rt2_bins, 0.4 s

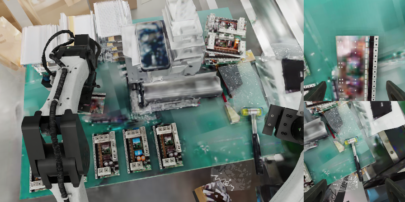R 199 -371 240, 44 -21 -87, -43 -90 1, 93. L 435 159 68, 5 29 -96, 97 -23 -2, 93. Camera 62 -15 802, 40 -7 -91, -16 -99 0

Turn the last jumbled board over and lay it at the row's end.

0 128 128 128 128 128 128 0 128 128 119 128 127 128 1
